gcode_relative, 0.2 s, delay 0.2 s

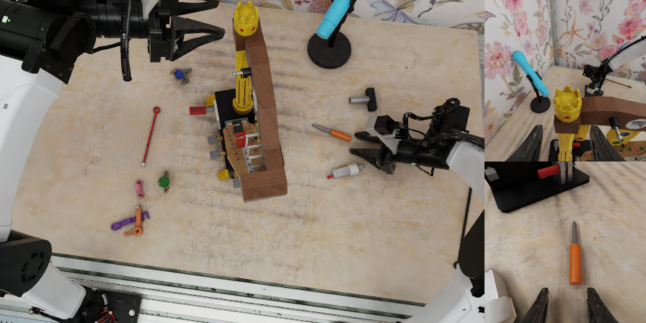R 429 -232 17, 20 83 -51, 97 -26 -4, 38. L 456 83 374, 29 -92 -27, -95 -30 1, 46. Camera 159 1 764, 25 4 -97, 13 -99 -1

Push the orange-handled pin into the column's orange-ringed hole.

T1 G91 G1 X1.4 Y3.7 Z-3.0 A-0.1 B-0.1 C0.1 S36.6
T2 G91 G1 X0.0 Y0.0 Z0.0 A0.0 B0.0 C0.0 S46.8
